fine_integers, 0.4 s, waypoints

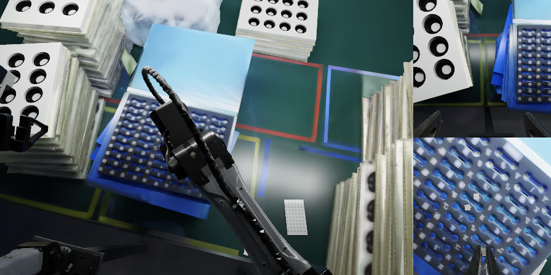R 334 36 339, 31 26 -92, 62 -79 -1, 7. L 275 354 455, 47 -2 -88, -1 -100 2, 93. Camera 152 -64 943, 35 8 -93, 22 -97 0
33372,3631,33927,-27807,-9608,-5737,721,27534,35377,45529,30309,-64,7526,9320

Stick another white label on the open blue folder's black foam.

33669,8622,33727,-26832,-11114,-6316,212,27531,35363,45536,30304,-69,7528,9320
